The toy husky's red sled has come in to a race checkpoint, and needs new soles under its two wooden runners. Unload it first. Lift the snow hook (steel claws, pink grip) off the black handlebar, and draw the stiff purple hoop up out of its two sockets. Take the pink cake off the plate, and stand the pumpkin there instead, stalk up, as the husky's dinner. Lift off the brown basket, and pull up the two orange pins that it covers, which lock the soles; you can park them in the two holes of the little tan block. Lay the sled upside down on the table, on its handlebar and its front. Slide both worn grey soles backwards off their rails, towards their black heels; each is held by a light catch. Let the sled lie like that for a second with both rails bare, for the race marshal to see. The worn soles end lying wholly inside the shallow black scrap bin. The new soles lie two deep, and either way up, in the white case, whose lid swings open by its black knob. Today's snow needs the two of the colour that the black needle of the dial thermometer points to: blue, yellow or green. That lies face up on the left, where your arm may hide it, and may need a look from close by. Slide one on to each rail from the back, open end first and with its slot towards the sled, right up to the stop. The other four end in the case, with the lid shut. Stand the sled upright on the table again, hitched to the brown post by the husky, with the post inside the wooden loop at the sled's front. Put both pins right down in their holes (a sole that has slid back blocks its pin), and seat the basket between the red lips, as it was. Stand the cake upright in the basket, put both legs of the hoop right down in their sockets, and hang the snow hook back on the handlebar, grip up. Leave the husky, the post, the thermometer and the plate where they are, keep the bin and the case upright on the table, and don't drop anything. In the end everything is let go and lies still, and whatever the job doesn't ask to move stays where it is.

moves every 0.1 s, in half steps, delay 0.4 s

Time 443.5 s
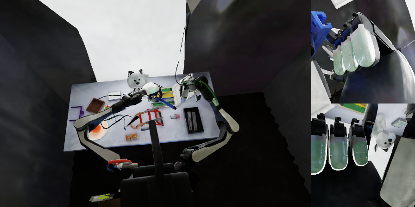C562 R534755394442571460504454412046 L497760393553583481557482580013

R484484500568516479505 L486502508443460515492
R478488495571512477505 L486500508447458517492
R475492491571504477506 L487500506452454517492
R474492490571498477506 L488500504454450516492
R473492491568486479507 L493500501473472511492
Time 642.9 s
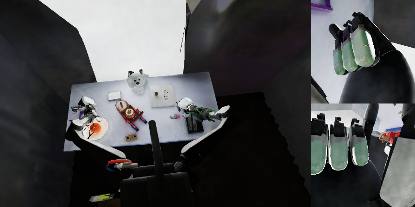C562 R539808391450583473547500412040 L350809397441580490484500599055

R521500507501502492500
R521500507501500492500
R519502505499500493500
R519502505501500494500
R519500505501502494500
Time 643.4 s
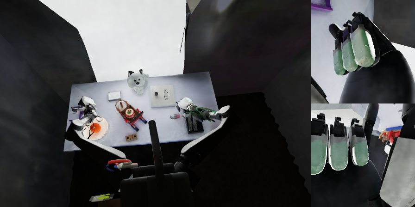C562 R538808391449582473548500412040 L350809397441580490484500599055

R518500506499502493500
R519500505499500493500
R521500507501500492500
R519500508502500493500
R518500506501500494500
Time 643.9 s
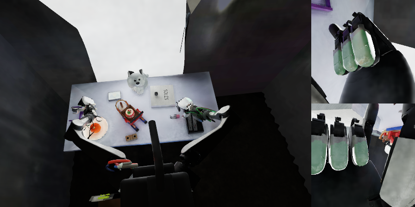C562 R538808391449582473547500412040 L350809397441580490484500599055

R518502506499500493500
R519500505501500492500
R519500505501502492500
R518500506501502494500
R518500506
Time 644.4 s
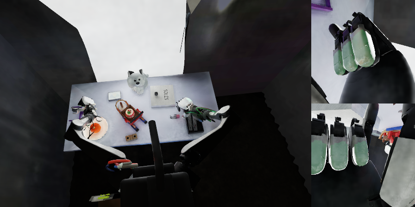C562 R538808390449582473547500412040 L350809397441580490484500599055

R519500505499500493500
R519500505501500492500
R518500506501500492500
R519500508501500494500
R518500506
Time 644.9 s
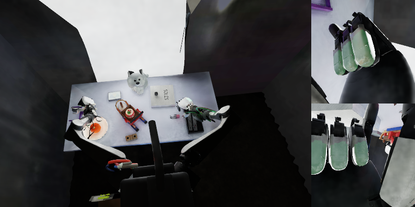C562 R539808391449582473547500412040 L350809397441580490484500599055

R521502507501500492500
R519500505501500492500
R518500506499500493500
R518500506501502494500
R519502505501502494500
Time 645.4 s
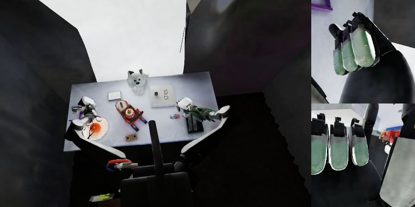C562 R538808391449582473547500412040 L350809397441580490484500599055

R519500505499500493500
R521500507501500492500
R519500508501500492500
R518500506501500494500
R518500506501500494500
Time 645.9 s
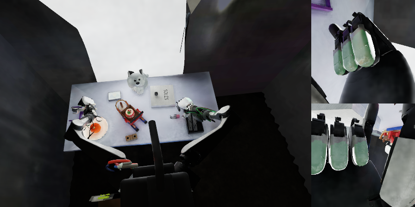C562 R538808391449582473547500412040 L350809397441580490484500599055

R519500505501500492500
R519500505501502492500
R519500505499502493500
R519500508501500494500
R521502507501500494500
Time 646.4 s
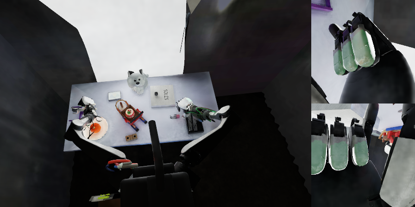C562 R538808390450582473548500412040 L350809397441580490484500599055

R519502505501500492500
R518500506501500492500
R518500506499502493500
R519500505501502494500
R518500506501500494500
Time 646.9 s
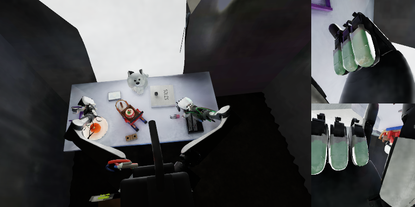C562 R538808391449582473548500412039 L350809397441580490484500599055

R518500506499500493500
R521500507501500492500
R519502505501500492500
R519500505501500494500
R518500506501502494500
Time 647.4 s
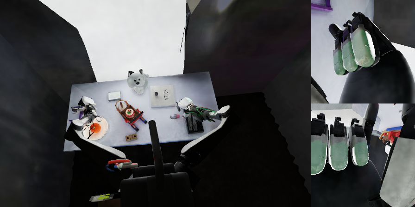C562 R538808391449582473547500412039 L350809397441580490484500599055

R519500508501502492500
R519502505499500493500
R519500505499500493500
R519500508502500493500
R519500508502500493500
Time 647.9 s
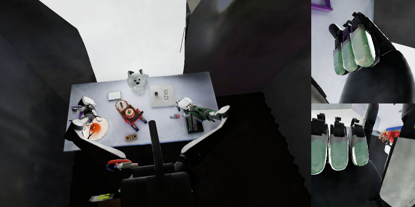C562 R538808391449582473547500412039 L350809397441580490484500599055

R519500505499500493500
R518500506499500493500
R518500506499502493500
R518500506501502494500
R518500506502500493500
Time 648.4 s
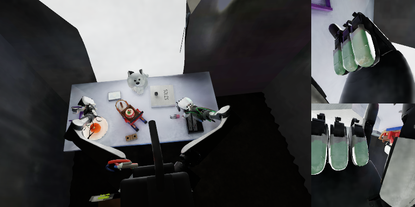C562 R538808391450582473547500412039 L350809397441580490484500599055

R521500507501500492500
R519500505499500493500
R519500505501500494500
R521502507502500493500
R519502508501502492500
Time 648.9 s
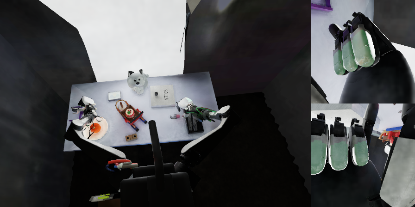C562 R539808391450582473547500412039 L350809397441580490484500599055

R518502506499502493500
R517500505501500494500
R518500506501500494500
R519500505499500493500
R519500505499500493500
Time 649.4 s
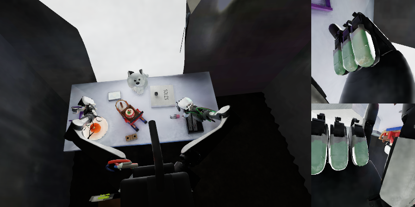C562 R539808391450582473547500412039 L350809397441580490484500599055

R519500505499500493500
R518502506501500492500
R519502505501502492500
R518500506501502494500
R518500506
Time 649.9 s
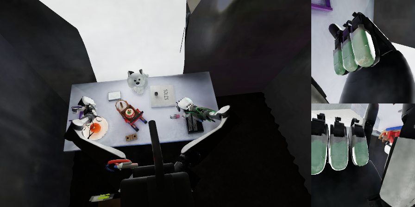C562 R538808390449582473548500412039 L350809397441580490484500599055

R518500506499500493500
R518500506501500492500
R519500505502500493500
R518500506501500494500
R518500506501500494500
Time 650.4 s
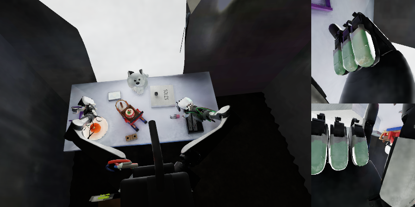C562 R539808391450582473547500412039 L350809397441580490484500599055

R519502505499500493500
R519502505499500493500
R519500505501500492500
R518500506501502492500
R518500506501502494500
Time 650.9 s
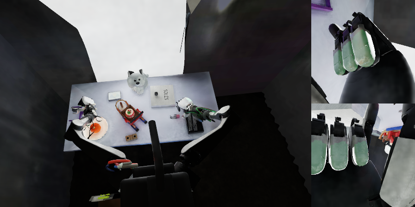C562 R538808391449582473547500412039 L350809397441580490484500599055

R519500505501500494500
R519500505499500493500
R521502507499500493500
R519502508499500493500
R518500506501500492500
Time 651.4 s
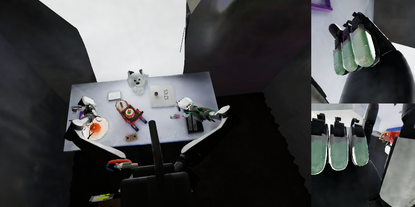C562 R539808391450582473547500412039 L350809397441580490484500599055

R521500507502502493500
R518500506501502494500
R518500506499500493500
R519502505501500492500
R521502507501500492500
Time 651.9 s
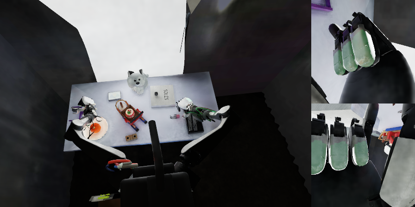C562 R539808391450582473548500412039 L350809397441580490484500599055

R518500506501500494500
R518500506501500494500
R519500505499500493500
R519500505499502493500
R519500505501502492500
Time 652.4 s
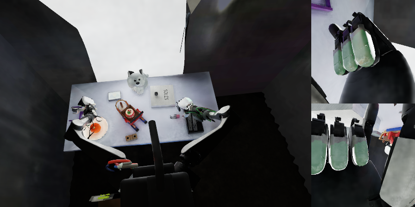C562 R539808391450582473547500412039 L350809397441580490484500599055

R519502505502500493500
R519500505501500494500
R518500506499500493500
R521502507499500493500
R519502505499500493500
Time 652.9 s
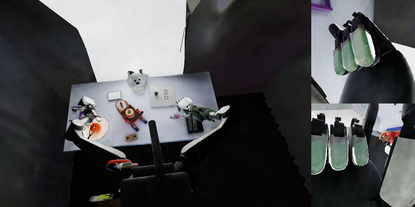C562 R539808391450582473547500412039 L350809397441580490484500599055

R519500505501500492500
R519500508502502493500
R518500506501502494500
R518500506499500493500
R518500506501500492500
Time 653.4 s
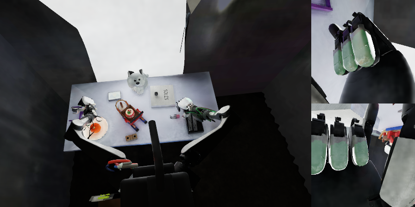C562 R538808390449582473548500412039 L350809397441580490484500599055

R521500507501500492500
R518500506501502494500
R518500506501502494500
R519500505501500494500
R519500505499500493500
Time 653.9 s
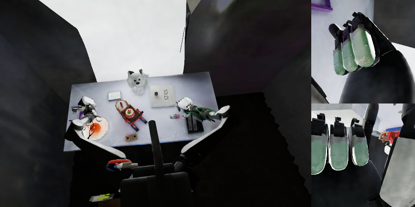C562 R539808391450582473548500412039 L350809397441580490484500599055

R521502507501500492500
R519502508501500492500
R518500506499500493500
R519500505501500494500
R519500505502500493500
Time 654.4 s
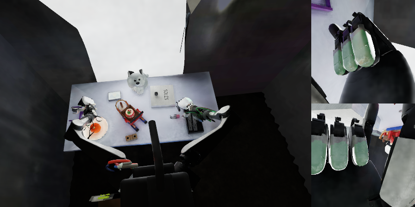C562 R538808391449582473547500412039 L350809397441580490484500599055

R518500506501502492500
R519500505499502493500
R519500505499500493500
R518500506501500494500
R518500506501500494500
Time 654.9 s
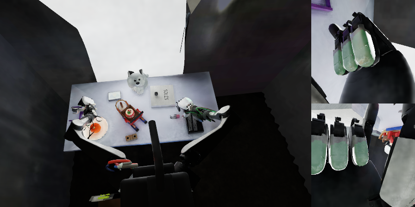C562 R539808391450582473548501412039 L350809397441580490484500599055

R519502505499500493500
R519502505501500492500
R519500508502502493500
R518500506501502494500
R518500506499500493500
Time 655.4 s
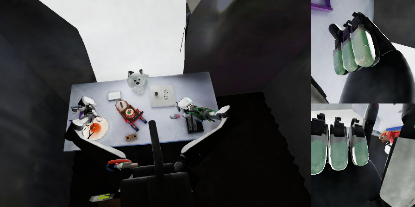C562 R538808391450582473547500412039 L350809397441580490484500599055

R519500505499500493500
R519500505499500493500
R519500505502500493500
R519500505502500493500
R518500506499502493500
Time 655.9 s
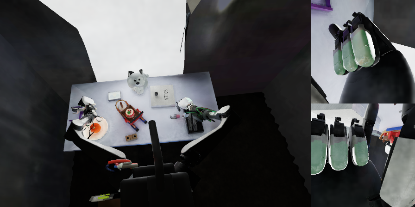C562 R539808391450582473547500412039 L350809397441580490484500599055

R519502508499502493500
R518502506499500493500
R519500505501500494500
R519500505502500493500
R521500507501500492500
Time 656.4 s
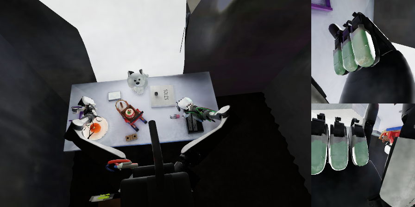C562 R539808391450582473547500412039 L350809397441580490484500599055

R508520501499500493500 L488518497
R496538495501500494500 L473536495
R484550487 L463548491
R481556482 L463550491
R491538489 L478534495
